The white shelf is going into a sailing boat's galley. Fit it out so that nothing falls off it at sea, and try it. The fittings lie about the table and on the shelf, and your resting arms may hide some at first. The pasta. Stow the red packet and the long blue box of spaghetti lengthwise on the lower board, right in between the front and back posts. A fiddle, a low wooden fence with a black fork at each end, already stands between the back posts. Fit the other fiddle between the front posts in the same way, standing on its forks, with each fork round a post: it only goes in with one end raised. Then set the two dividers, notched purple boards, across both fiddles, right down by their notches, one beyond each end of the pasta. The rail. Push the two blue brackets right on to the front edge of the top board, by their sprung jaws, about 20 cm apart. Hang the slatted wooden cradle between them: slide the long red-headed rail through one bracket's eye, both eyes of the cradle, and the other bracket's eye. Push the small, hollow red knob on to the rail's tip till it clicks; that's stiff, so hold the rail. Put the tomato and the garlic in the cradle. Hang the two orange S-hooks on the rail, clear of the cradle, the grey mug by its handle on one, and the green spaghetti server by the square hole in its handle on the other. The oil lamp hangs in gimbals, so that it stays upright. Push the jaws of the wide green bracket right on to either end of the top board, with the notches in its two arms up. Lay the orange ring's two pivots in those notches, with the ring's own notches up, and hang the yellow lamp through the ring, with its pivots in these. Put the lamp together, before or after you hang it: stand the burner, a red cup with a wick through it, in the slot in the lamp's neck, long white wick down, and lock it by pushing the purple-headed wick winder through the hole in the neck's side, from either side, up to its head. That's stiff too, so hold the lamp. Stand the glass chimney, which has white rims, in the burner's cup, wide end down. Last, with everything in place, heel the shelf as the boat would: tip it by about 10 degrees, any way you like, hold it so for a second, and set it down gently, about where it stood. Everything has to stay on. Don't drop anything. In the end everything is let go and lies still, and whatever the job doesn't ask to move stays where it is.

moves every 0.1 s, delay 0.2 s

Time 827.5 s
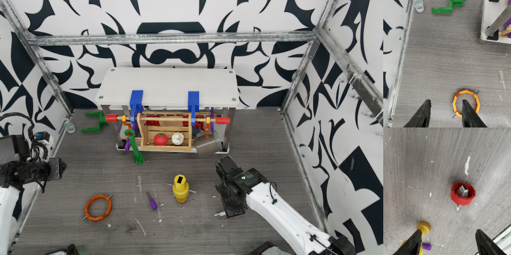C550 R530698328490598516526518405069 L386667347494581558600501510040

R504509490489504507500
R502507491491503506500
R503506492492503506500
R505507492491504505500
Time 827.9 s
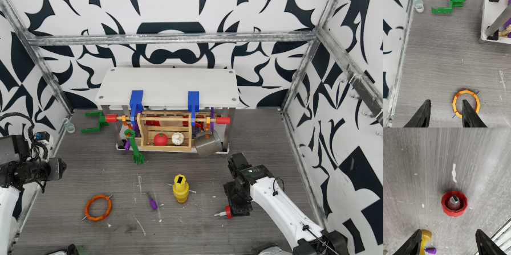C550 R533701327485599507517510402069 L386667347494581558600501510040

R505507492491504505500
R504507492492503505500
R504507491492503505500
R502506491493502504500
